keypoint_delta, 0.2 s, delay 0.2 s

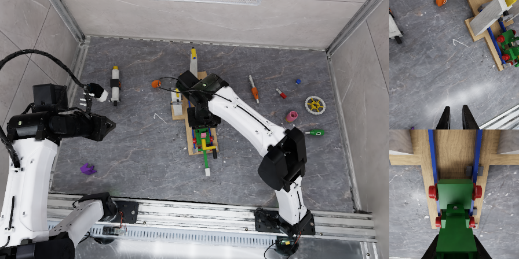R 39 725 280, 0 100 0, 99 0 12, 35. L -251 631 243, 38 85 36, 91 -27 -32, 14. Camera 829, 1 94 34, 100 -1 0

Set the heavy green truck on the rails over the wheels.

R500514500515500501489499498 L500500500496501502504499499
